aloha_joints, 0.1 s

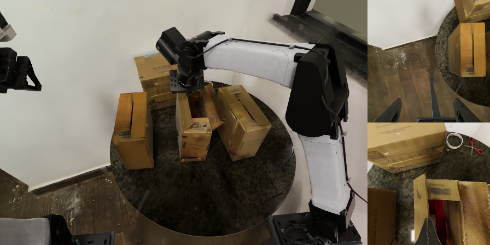R joints 41 123 111 -51 23 36, 435 -17 256, 56 -1 -83, -2 -100 1, 0. L joints 13 78 98 -85 6 12, 275 359 417, 44 1 -90, 0 -100 -1, 69. Camera -76 36 678, 64 -6 -76, -9 -100 0
[0.234, 1.359, 1.708, -1.476, 0.099, 0.215, 0.73, 0.723, 2.152, 1.930, -0.884, 0.395, 0.634, 0.00]

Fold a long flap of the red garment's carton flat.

[0.234, 1.359, 1.708, -1.476, 0.099, 0.215, 0.74, 0.673, 2.266, 2.072, -0.896, 0.355, 0.571, 0.00]
